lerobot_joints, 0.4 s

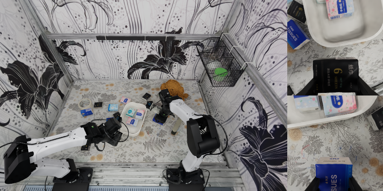R joints 17 96 67 -49 -11 -45, 316 -176 95, 15 25 -96, 89 -45 2, 43. L joints -56 75 49 -42 -10 -26, 186 88 105, 36 -18 -91, -46 -89 0, 57. Camera -142 -84 888, 63 1 -77, 1 -100 0
{"right_j1.pos": 16.6, "right_j2.pos": 95.6, "right_j3.pos": 66.7, "right_j4.pos": -48.5, "right_j5.pos": -11.4, "right_j6.pos": -45.1, "right_grip.pos": 47, "left_j1.pos": -55.8, "left_j2.pos": 74.9, "left_j3.pos": 48.5, "left_j4.pos": -42.2, "left_j5.pos": -10.0, "left_j6.pos": -26.2, "left_grip.pos": 63}

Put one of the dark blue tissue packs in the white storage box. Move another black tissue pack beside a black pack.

{"right_j1.pos": 25.2, "right_j2.pos": 102.7, "right_j3.pos": 78.5, "right_j4.pos": -52.7, "right_j5.pos": -11.4, "right_j6.pos": -40.7, "right_grip.pos": 34, "left_j1.pos": -39.1, "left_j2.pos": 71.9, "left_j3.pos": 41.9, "left_j4.pos": -42.0, "left_j5.pos": -2.1, "left_j6.pos": -5.2, "left_grip.pos": 47}
